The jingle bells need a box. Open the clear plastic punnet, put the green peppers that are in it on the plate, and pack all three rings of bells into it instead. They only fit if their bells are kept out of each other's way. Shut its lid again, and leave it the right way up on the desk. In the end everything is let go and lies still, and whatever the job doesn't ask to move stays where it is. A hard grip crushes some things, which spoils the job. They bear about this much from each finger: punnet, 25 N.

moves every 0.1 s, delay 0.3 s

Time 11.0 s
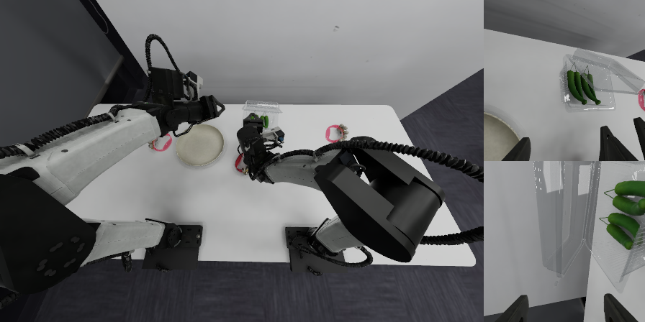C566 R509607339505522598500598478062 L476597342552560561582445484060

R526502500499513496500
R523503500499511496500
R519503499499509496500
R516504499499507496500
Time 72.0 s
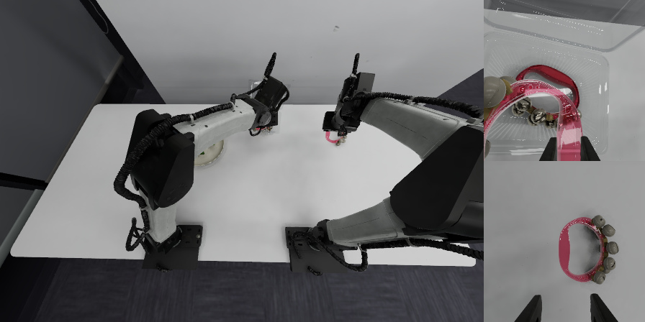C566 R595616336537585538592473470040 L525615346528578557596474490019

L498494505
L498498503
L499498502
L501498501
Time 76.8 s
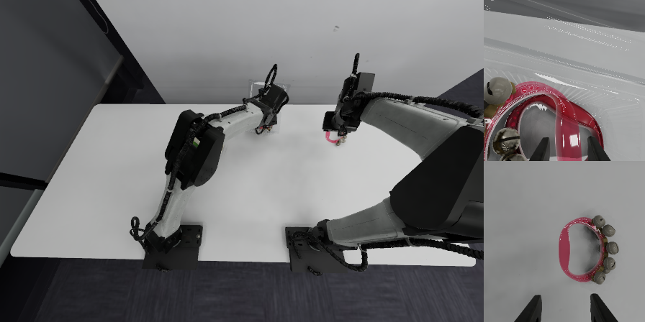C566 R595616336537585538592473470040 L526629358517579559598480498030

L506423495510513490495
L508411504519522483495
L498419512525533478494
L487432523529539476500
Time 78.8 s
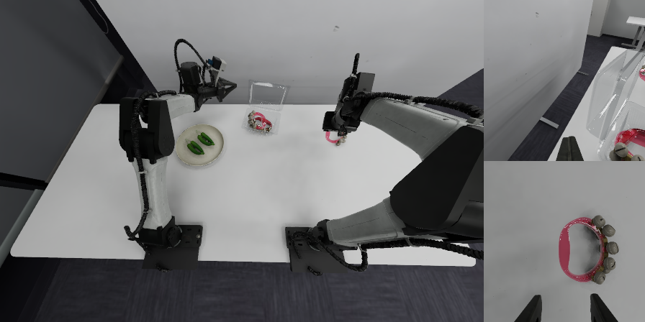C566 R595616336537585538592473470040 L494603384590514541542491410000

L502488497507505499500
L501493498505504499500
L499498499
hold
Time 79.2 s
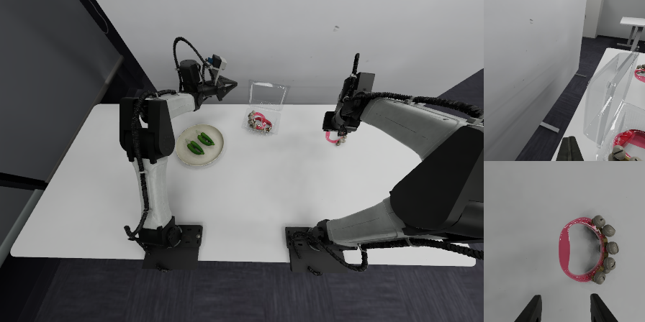C566 R595616336537585538592473470040 L494600383592511537538496408000

L498501501
L498501501
hold
hold
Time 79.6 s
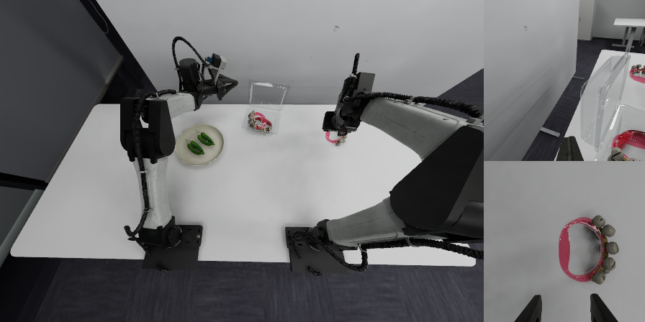C566 R595616336537585538592473470040 L495599382593509534535500406000

hold
R504507507502501500500
R508514514504501500500
R514526518504501500500
R517533521505501499500
R515531518504500499500
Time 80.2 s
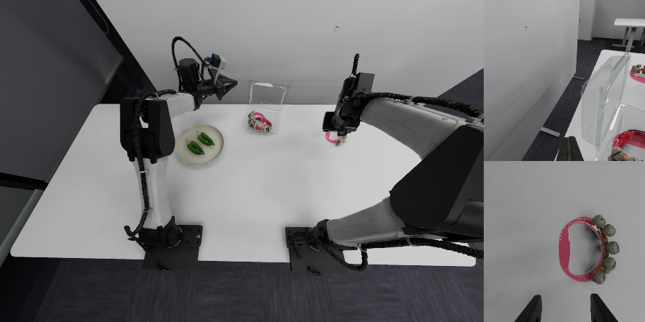C566 R595617336537585537592473470040 L495599383593509535535500406000

R511528515504500499500
R508524513504499499500
R507523512504499500500
R507524508502499500500
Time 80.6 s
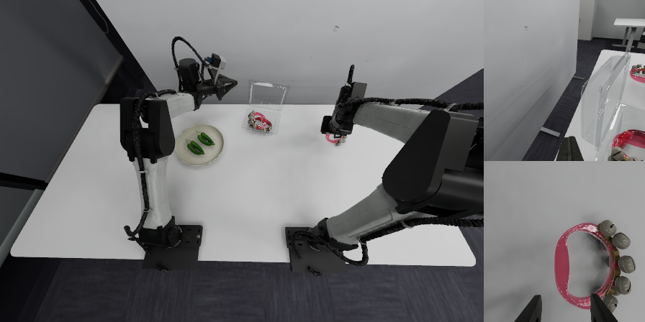C566 R600628339538585536591473468040 L495599383593509535535500406000

R506525505501500500500
R503517504
R501510503
R500504503
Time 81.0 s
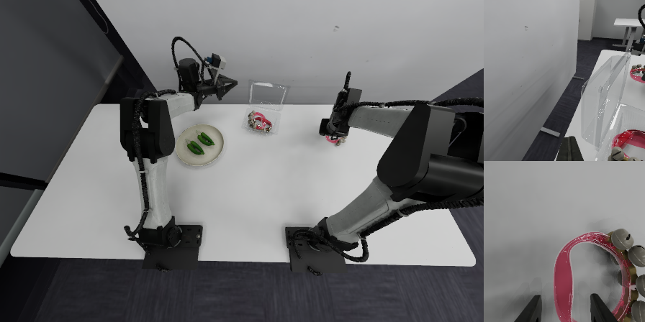C566 R603636342538585536591474467040 L495599383593509535535500406000

R500502502
R500503501502499500495
R500503501501499500495
R500504500501499500492
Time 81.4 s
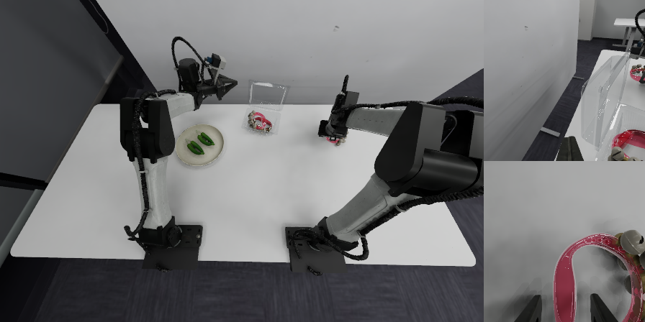C566 R603637342538585536591474467040 L495599383593509535535500406000

R500504498500499500492
R500504498500500500492
R500502499500500500492
R500500500500500500492
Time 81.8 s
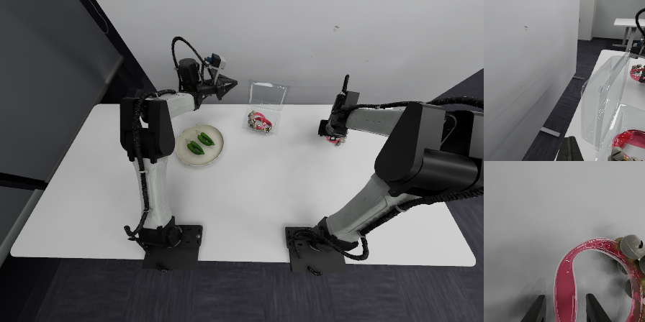C566 R603637343538585538591474468031 L495599383593509535535500406000

R500500500500500500492
R499501499499500500492
R499501499499500500492
R499501499499500500495
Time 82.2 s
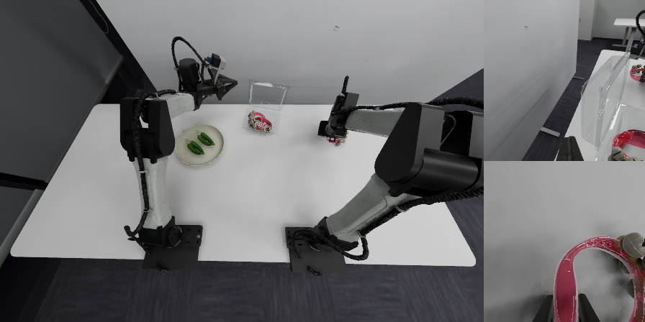C566 R603638343538585538591474468019 L495599383593509535535500406000

R500501499499500500495
R500501499499500500506
R500501499
R499500499
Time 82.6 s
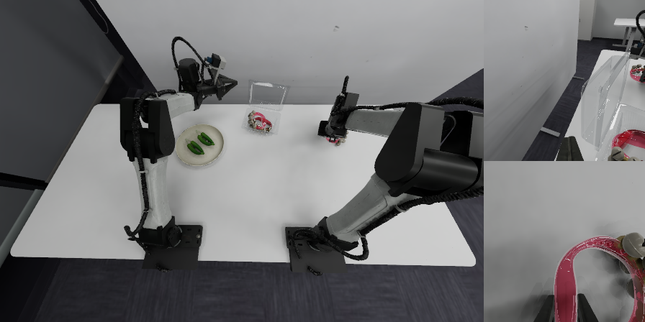C566 R603638343538585538591474468019 L495599383593509535535500406000

hold
R499490494497500501500
R497480489494501502500
R491461490496502502500
R485443494499502502500
R462437498506502502500
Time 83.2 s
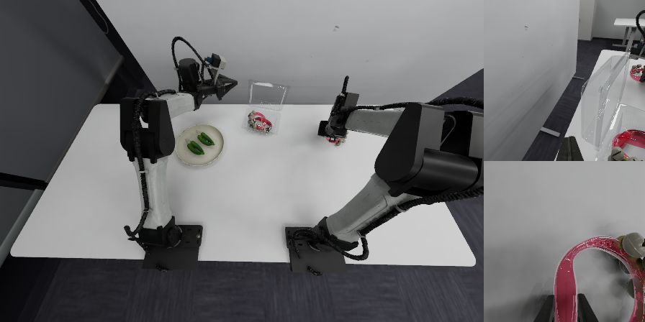C566 R603638343537585537591474468019 L495599383593509535535500406000

R440436504512501503500
R421447502512500503500
R417461497510500504500
R421473491507502505500
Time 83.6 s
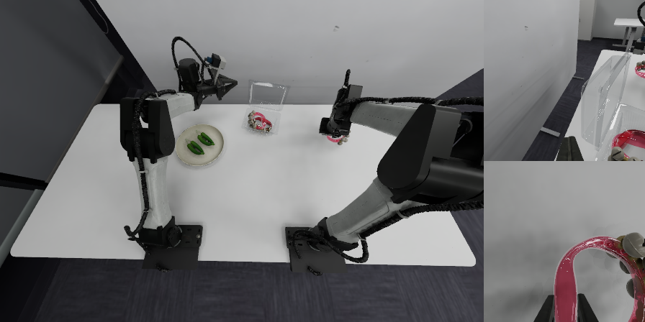C566 R597629341535588534592475469019 L495599383593509535535500406000

R424477489505503505500
R425476492506503505500
R425471497507502505500
R424467504509502505500
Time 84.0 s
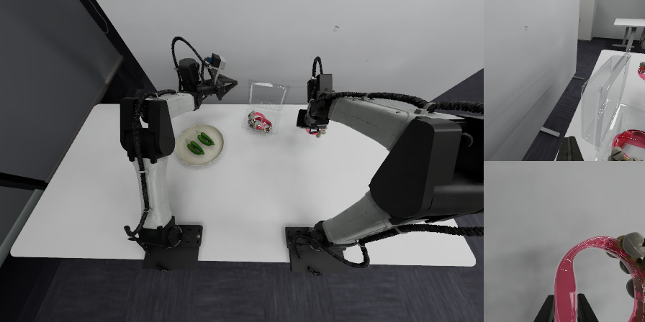C566 R568621343527586543595482475019 L495599383593509535535499406000

R424469507510502506500
R433479506507502504500
R442487502504501503500
R460488502503502502500
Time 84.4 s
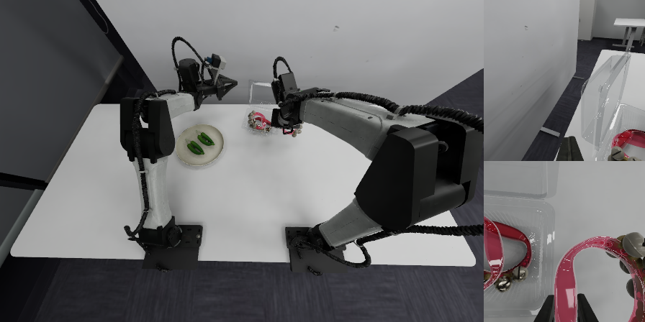C566 R540616342519585549598490480019 L495599382593509535535499406000

R473485503504502501500
R488485503504503500500
R496487503504504499500
R501489501503504499500
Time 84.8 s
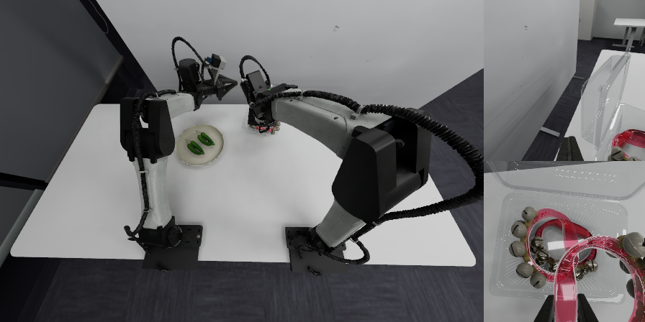C566 R518614344512584552599495485019 L495599382593509535535499406000

R501490501503503498500
R500489501502503498500
R500489501502503498500
R500491501502502499500
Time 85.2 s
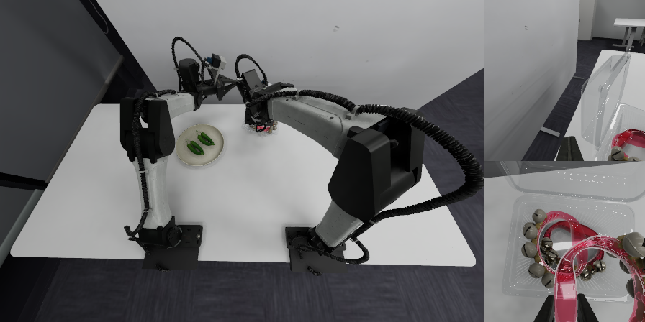C566 R517613344512584553599496484019 L495599382593509535535499406000

R501495500
R502498499
R501498499
R500498500
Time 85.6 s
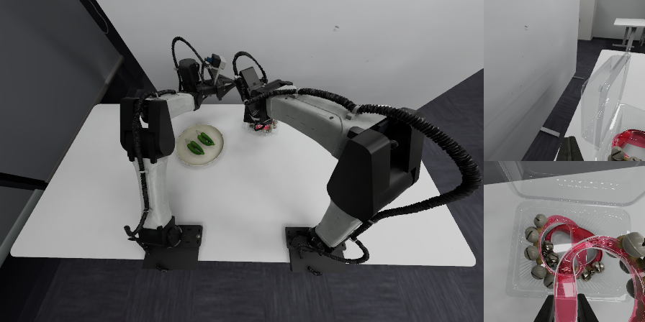C566 R517611345514583554598495482019 L495599382593509535535499406000

R499498500
R499498500
R499498500
R499498500
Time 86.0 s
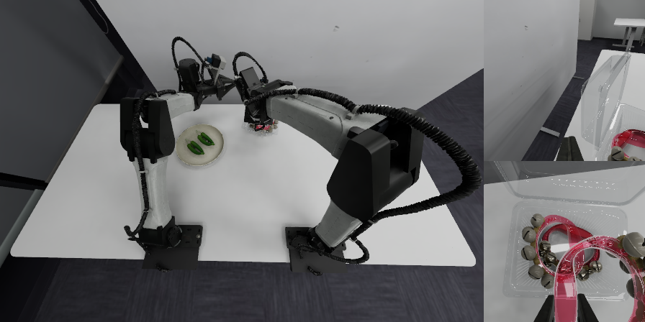C566 R518611344515583554598494482019 L495599382593509535535499406000

R499498500
R499498500
R499498500
R500498500
R500498501
R500498501
R500498500
R500498500
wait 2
R498502511501497503500
R497506522502495506500
R498511532503495508500
R502516540504495509500
R502524535503497506500
R500530525501497504500
R496530514500497502500
R496530508499497501500
